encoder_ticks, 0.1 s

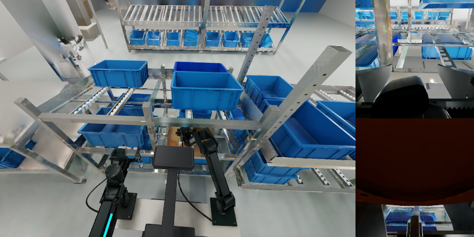R joints 25 146 78 32 22 14, 548 -72 33, 85 -1 -53, 1 100 0, 77. L joints 0 3 0 -3 1 -1, 245 255 259, 100 -3 -9, 3 100 -1, 84. Camera -113 -30 951, 65 3 -76, 5 -100 0
2328,3708,2940,2417,2297,2202,77,2051,2082,2047,2019,2062,2042,84

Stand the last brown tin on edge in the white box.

2329,3710,2944,2415,2296,2206,82,2051,2082,2047,2019,2062,2042,84
